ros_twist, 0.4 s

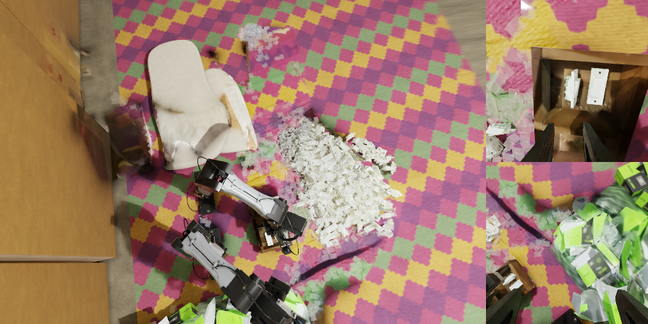R 184 -335 313, 38 -29 -88, -62 -78 -1, 92. L 267 -95 93, 7 -16 -98, -99 -11 -5, 30. Camera 107 -188 1292, 6 32 -95, 98 -20 0

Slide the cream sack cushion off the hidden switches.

right_twist: {linear: {x: 0.000, y: 0.000, z: 0.000}, angular: {x: 0.00, y: 0.00, z: 0.00}}
right_gripper: {position: 0.092}
left_twist: {linear: {x: -0.040, y: 0.141, z: -0.005}, angular: {x: 0.38, y: -0.24, z: 0.55}}
left_gripper: {position: 0.028}
